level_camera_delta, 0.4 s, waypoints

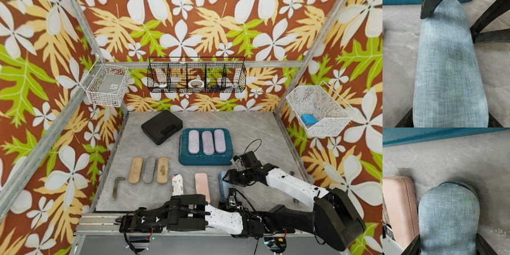R 187 814 307, -56 82 12, 83 56 2, 60. L 175 848 221, 1 63 78, 100 2 -2, 62. Camera 864, -1 77 64, 100 1 0

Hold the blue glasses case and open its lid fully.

R506493502501500537488 L498499499497499499498
